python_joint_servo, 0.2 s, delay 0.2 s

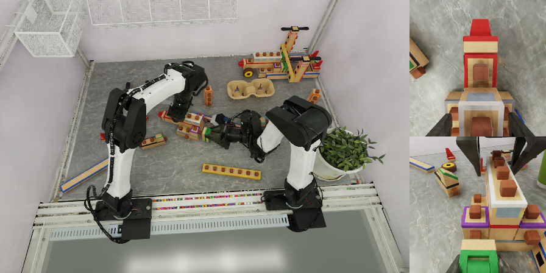R joints 31 111 24 66 -37 -12, 272 -19 56, 32 90 -29, 94 -34 -2, 31. L joints -36 122 102 -73 -15 -106, 348 103 84, 10 25 -96, 94 -35 1, 52. Camera -163 7 844, 47 -1 -88, -6 -100 -2
right.servo_j([0.544, 1.932, 0.414, 1.144, -0.645, -0.217])
right.gripper.move(0.031)
left.servo_j([-0.627, 2.134, 1.786, -1.277, -0.266, -1.856])
left.gripper.move(0.052)

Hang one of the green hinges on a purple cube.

right.gripper.move(0.000)
left.servo_j([-0.627, 2.133, 1.786, -1.276, -0.266, -1.854])
left.gripper.move(0.011)
